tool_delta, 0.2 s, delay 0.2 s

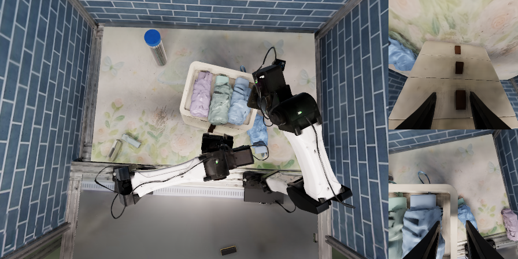R 221 625 187, 11 89 44, 97 0 -24, 44. L 80 719 57, 6 85 52, -99 1 11, 58. Camera 926, -1 99 11, 100 1 0

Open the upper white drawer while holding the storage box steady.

R500500500500500500499 L485516514492499506499
